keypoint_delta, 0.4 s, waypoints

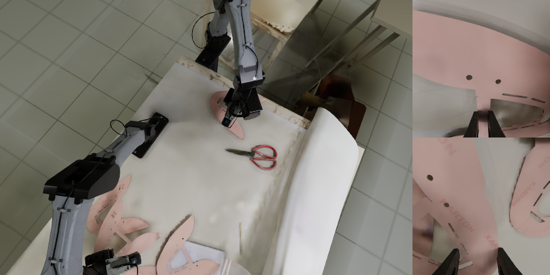R -298 726 -182, 0 100 2, 30 2 -96, 44. L 121 760 378, -3 100 9, -88 -7 47, 13. Camera 787, 0 95 31, 100 0 0

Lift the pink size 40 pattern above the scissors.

R500499499502500494498499505 L510466499513504479501499486
